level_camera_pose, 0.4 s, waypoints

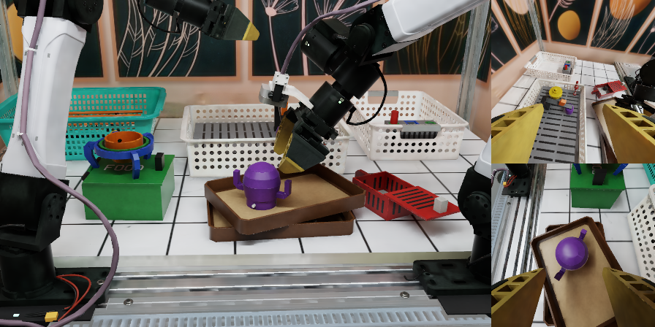R 60 294 769, -64 77 -3, -4 0 100, 75. L 6 131 992, 91 41 11, 15 -9 -98, 77. Camera 403, 0 37 93, 100 0 0
R515573442436577497496500600075 L501533498591541511515491402077

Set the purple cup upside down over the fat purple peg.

R511577442436577497496500600076 L501533498591540511515491402078
